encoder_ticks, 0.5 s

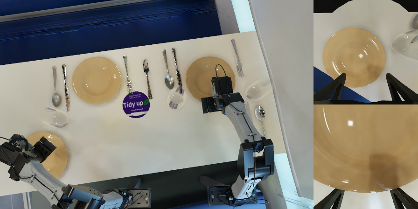R joints 7 116 79 -44 1 1, 399 -179 15, 14 0 -99, 11 -99 1, 92. L joints 61 104 81 -53 6 13, 205 563 99, 20 16 -97, 73 -68 4, 92. Camera 188 97 1196, 18 -1 -98, -3 -100 0
2132,3370,2947,1542,2057,2059,92,2740,3234,2968,1446,2111,2198,92

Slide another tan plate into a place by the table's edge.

2122,3505,3170,1479,2050,2034,92,2799,3500,3343,1377,2044,1943,92
